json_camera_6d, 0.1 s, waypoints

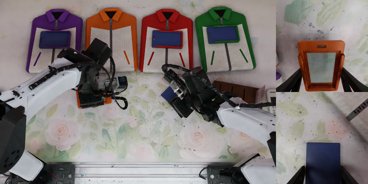R 133 19 892, -34 -6 94, 70 -68 21, 59. L -145 10 860, 0 31 95, 19 93 -31, 66. Camera 872, -1 -30 -95
{"right": {"position": [0.133, 0.019, 0.892], "rotation": [-0.630, -0.727, -0.273, 0.699, -0.684, 0.208], "gripper": 0.059}, "left": {"position": [-0.145, 0.010, 0.860], "rotation": [0.982, -0.177, 0.059, 0.187, 0.933, -0.308], "gripper": 0.066}}

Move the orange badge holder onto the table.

{"right": {"position": [0.130, 0.019, 0.893], "rotation": [-0.643, -0.712, -0.283, 0.679, -0.700, 0.219], "gripper": 0.090}, "left": {"position": [-0.114, 0.010, 0.857], "rotation": [1.000, -0.026, -0.007, 0.022, 0.954, -0.300], "gripper": 0.056}}
